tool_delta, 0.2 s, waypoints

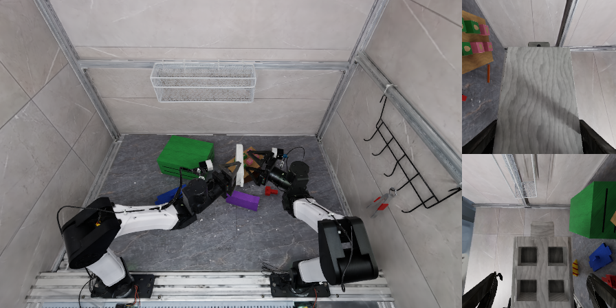R 79 625 498, -83 -3 56, -2 100 3, 92. L 28 627 452, 71 0 71, 2 -100 -3, 78. Camera 877, 1 76 65, 100 -1 0

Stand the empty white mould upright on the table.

R502500508500502500501 L501499502500500500493
